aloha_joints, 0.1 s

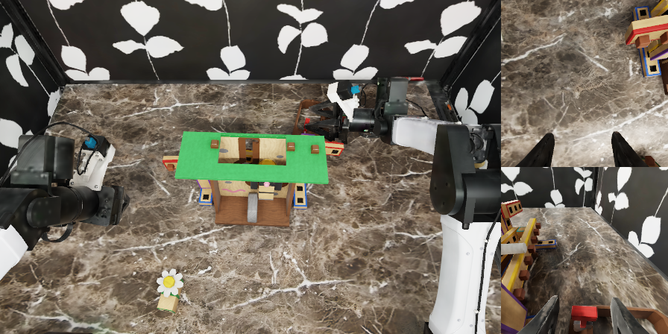R joints 1 136 92 5 -72 -40, 524 -140 98, 24 95 -20, 97 -24 1, 50. L joints -2 65 49 -44 4 7, 279 282 145, 49 -8 -87, -17 -98 0, 56. Camera 1 5 712, 53 1 -85, 0 -100 -1
[-0.031, 1.134, 0.850, -0.765, 0.064, 0.125, 0.61, 0.013, 2.375, 1.600, 0.082, -1.250, -0.690, 0.55]

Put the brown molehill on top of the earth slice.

[-0.031, 1.134, 0.850, -0.765, 0.064, 0.125, 0.62, 0.025, 2.412, 1.581, 0.165, -1.227, -0.634, 0.55]
